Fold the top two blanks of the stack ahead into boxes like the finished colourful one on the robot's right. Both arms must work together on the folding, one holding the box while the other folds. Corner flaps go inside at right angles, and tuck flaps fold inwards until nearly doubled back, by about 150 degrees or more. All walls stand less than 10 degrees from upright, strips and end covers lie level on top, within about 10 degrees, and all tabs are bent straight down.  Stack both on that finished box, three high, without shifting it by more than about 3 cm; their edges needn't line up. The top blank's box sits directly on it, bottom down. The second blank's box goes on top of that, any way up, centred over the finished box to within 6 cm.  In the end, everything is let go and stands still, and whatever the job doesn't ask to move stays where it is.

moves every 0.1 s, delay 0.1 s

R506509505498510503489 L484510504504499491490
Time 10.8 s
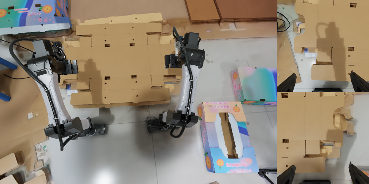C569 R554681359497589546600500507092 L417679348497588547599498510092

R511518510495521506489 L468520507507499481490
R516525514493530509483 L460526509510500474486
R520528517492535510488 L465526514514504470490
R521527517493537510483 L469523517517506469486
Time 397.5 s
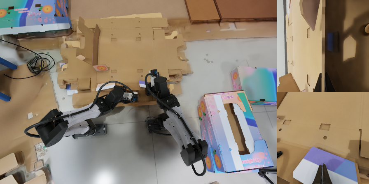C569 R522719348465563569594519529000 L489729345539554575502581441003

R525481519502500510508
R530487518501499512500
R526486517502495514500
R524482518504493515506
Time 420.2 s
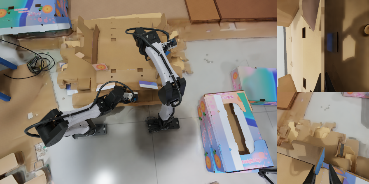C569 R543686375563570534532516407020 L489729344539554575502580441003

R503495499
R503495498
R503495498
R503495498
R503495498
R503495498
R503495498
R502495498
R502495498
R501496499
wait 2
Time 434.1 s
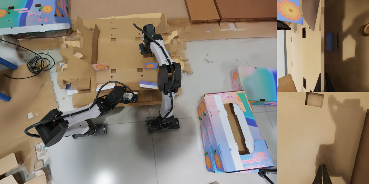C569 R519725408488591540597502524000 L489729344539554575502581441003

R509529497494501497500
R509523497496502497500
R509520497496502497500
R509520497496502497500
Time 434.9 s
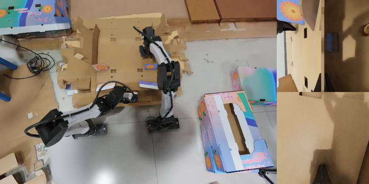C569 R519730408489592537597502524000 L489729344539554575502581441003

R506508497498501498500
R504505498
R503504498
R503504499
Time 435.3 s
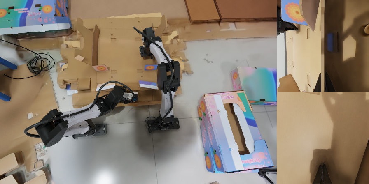C569 R520732407490593536597502523000 L489729344539554575502581441003

R503504499
R503504499
R503504499
R503504499
R503503499
R503504499
R503504499
R503503499
R503503499 L500493501
R503504499 L500486501
R503503499 L500476503502500499497
R503503499 L500467506506500499497
R503503499 L499461511506500499497
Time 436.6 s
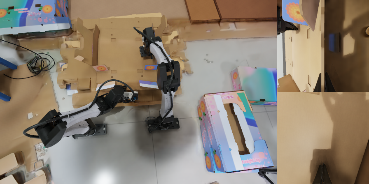C569 R520732407490593536597502523000 L489727344539556574502579439003

R503503499 L499455517506500499497
R503503499 L499452524503500499497
R503503499 L499450529500500499497
R503503499 L499453532498500498497
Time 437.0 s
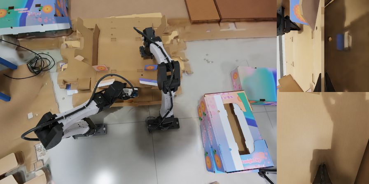C569 R520732407490593536597502523000 L489720347539560570501575434003

R503503499 L500460532495500498497
R503503499 L499469529492500499497
R503503499 L499476526489500499497
R502503499 L500480524489500498497
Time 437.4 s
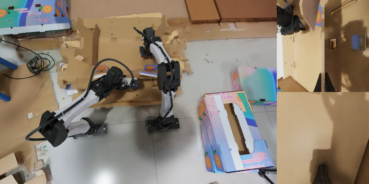C569 R520732407490593537597501523000 L488710354540568561502566425003

R502503499 L500481523489500498497
R502503499 L499482525487500498497
R502503499 L499483527486500498497
R502503499 L499483529486500498497
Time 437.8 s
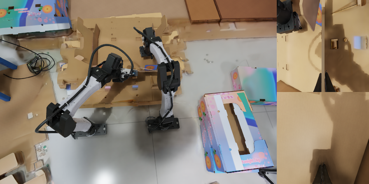C569 R520732407490593537597501523000 L488706360540579547503550413003

R502503499 L499484528487500498497
R502503499 L499487523493500499497
R502503499 L499489521496500499497
R502503499 L499491519496500499497
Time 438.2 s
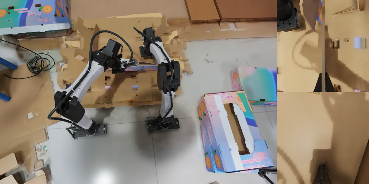C569 R520732407490593537597501523000 L488704366541585532503534406003

R502503499 L499491519496500499497
R502503499 L499492516
R502503499 L499492515500500499497
R502503499 L498493514498500499497
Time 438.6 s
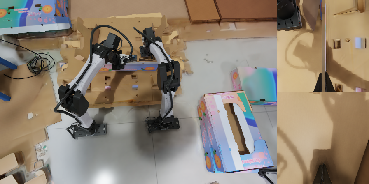C569 R520732407490593537597501523000 L488703369541587526504527404003

R502503499 L498493515498500499497
R502503499 L498493516498500499497
R502503499 L499493515499500499498
R502503499 L499493512
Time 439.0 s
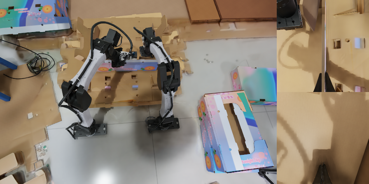C569 R520732407490593537597501523000 L488703372541589520504520402003

R502503499 L499494509
R502503499 L499494507
R502503499 L499494507
R502503499 L499494507
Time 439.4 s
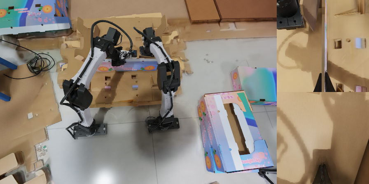C569 R520732407490593537597501523000 L488702373541589519504520402003

R502503499 L499494506
R502503499 L499494504
R502503499 L499494503
R502503499 L499494502
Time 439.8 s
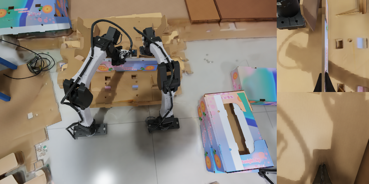C569 R520732407490593537597501523000 L488702374542589520504520402003

R502503499 L499494502
R502503499 L499495502
R502503499 L499494502
R502503499 L499495501
R502503499 L500495501
R502503499 L499495501
R502503499 L500495501
R502503499 L500495501
R502503499 L500496501
R502503499 L500496501
R502503499 L500496501
R502503499 L500496501
R502503499 L500497500
R502504499 L500497500
R502504499 L500498500
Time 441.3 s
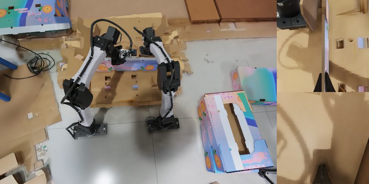C569 R520732408490592537597501523000 L487702374542589520503521402003

R502504499 L500497500
R502504499 L500498500
R502504499 L500498500
R502504499 L500498500
R502504499 L500498500
R502504499 L500498500
R502504499 L500498500
R502504499 L500498500
R502478496 L500498500
R502453494
R500429494503500501500
R493410502512499505500 L499507496497500501497
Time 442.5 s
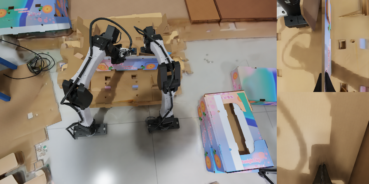C569 R523728402495596528598498522000 L487699376543587524505524403003

R488397501521498508500 L501514494495501502497
R486390494527498510500 L502516494495502502497
R486381484531498511500 L503516493495503502497
R485377478532497512500 L503515493495503502497
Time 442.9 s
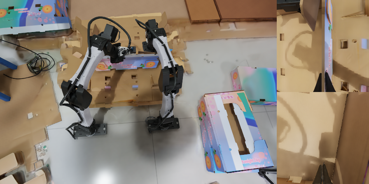C569 R525711401496593536598496520000 L487697376542587526507526404003

R495388467530500511500 L503514494495503502497
R502402458527502510500 L504512496496502501497
R516428447521507509500 L507508491493495501497
R528447443517510508500 L509504487490488500497
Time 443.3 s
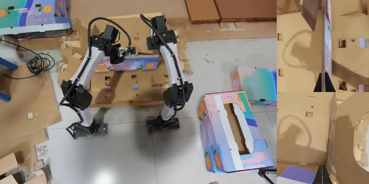C569 R529685391495582557599495516000 L486699375541588524507523403003

R536461442514513507500 L510499483487482499497
R539467443513514507500 L510495484487479498497
R539469442512514506500 L508492488487478496497
R539471440512513506500 L508489492488477494497
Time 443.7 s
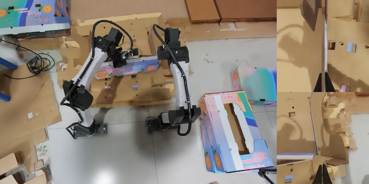C569 R545680373505579562600494499000 L489701368539591515521507402003

R538472441513513505500 L507489494487477492497
R536475442513511505500 L506490496486477492497
R515476462511503504500 L506490497485477491497
R494478483510495504500 L505491499485476491497
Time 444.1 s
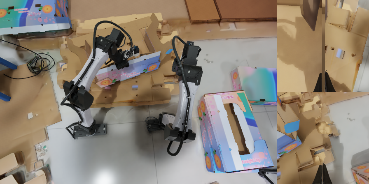C569 R565678353521576561596495473000 L492699364544589510538491408003

R482480498510491504500 L503495502483478490497
R482481499509492504500 L500497505482479488497
R483481499509493504500 L498499509481481487497
R484480499509493503500 L498500510481482486497
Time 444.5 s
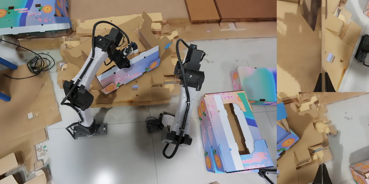C569 R565678351520576562596496474000 L494698363552585503551472419003

R486481500508494503500 L500501510481483485497
R489482499508496502500 L501501508480484484497
R493486500506497501500 L501502507480486483497
R496491500504498500500 L502503507479487481497
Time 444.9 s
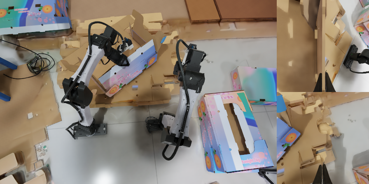C569 R563675350516573566597500477000 L493698365564577498557452434003

R498495502 L502504508480489480497
R499498502 L502504509480490479497
L502503509480491478497
L502502508480491478497
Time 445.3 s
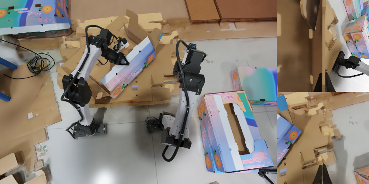C569 R562673351514571569598501479000 L493701368577564494553432450003

L501502508480492477497
L501501507481493476497
L501501507481494476497
L501499506482494475497
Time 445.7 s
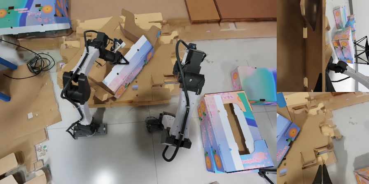C569 R562673351514571569598501479000 L493704371589546493541415466003

L503481506491494488497
L504463505498494501497
L503463504502496504497
L502469505505496503497
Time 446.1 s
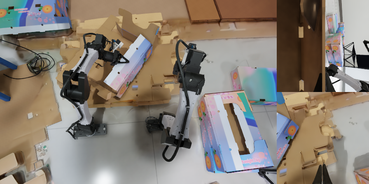C569 R562673351514571569598501479000 L493703374593536495534409477003

L501478502504498501497
L501482501503498501497
L500482501503499500497
L500482501503499500497
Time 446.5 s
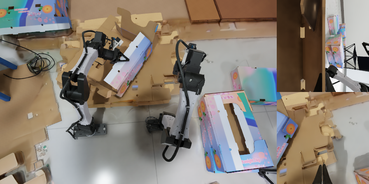C569 R561673351514571569598501479000 L493700374592538496536410477003

L500484500503499500497
L500488499503500500497
L500492499
L501496500
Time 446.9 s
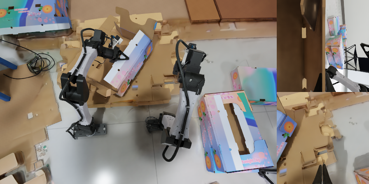C569 R562673351514571569598501479000 L493697375592539498538411476003

L501498500
hold
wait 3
L505495503503493499497
L510491507505485500497
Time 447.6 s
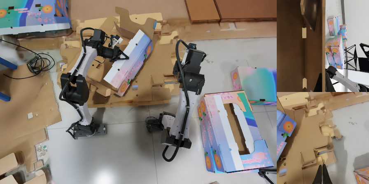C569 R562673351514571569598500479000 L493696376592539500538411474003

L507493510499479501497
L503498515492475502497
L499510525488471501497
L498518531487469502497
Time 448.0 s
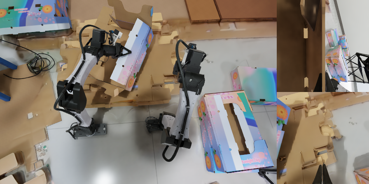C569 R562673351514571569598500479000 L497688381592534520539414468003

L498519531486468501497
L498516531489468500497
L496513531491467500497
L493512530492467499497
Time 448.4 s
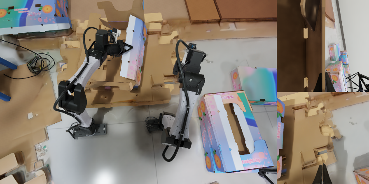C569 R562673351514571569598500479000 L499689390584535541544412484003

L490511531494466499497
L487511531495466499497
L486512529495465499497
L484513527496465499497
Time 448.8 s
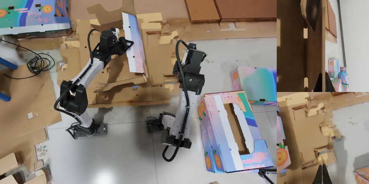C569 R562673351514571569598500479000 L499688397572534561544410498003

L483515525496465500497
L481516525496464500497
R489511495500493492514 L480516525497464500497
R479522489500486484507 L481515526498464499497
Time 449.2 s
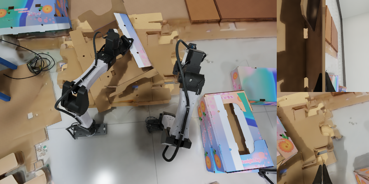C569 R561673351514570570598500480002 L499688402554535577541410512003

R473535481498481478506 L481514527498464499497
R476538480498481475500 L481512527499464499497
R478539481498482472507 L481509526500464499497
R480540483498483471505 L480508524500463499497
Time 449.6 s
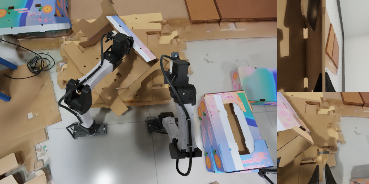C569 R549681346508565575598481506010 L497689407531535588535409524003

R483538484499484470507 L479509523500463499497
R486535485502485470505 L479509522501463499497
R486535485503486471507 L479508521502463500497
R486535485503487471505 L479508520502463500497
